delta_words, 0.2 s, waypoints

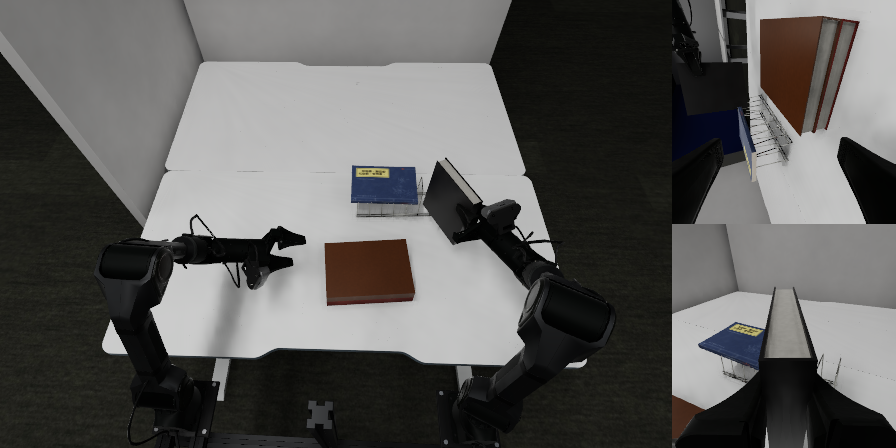R 298 751 536, -41 21 89, 91 3 41, 27. L -120 840 467, 89 40 20, -39 92 -9, 98. Camera 964, -2 84 55, 100 2 0

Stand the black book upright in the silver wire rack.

R left 3 down 13 near 1 tipnear 1 cw 1 close 27 L right 0 tipaway 0 open 1
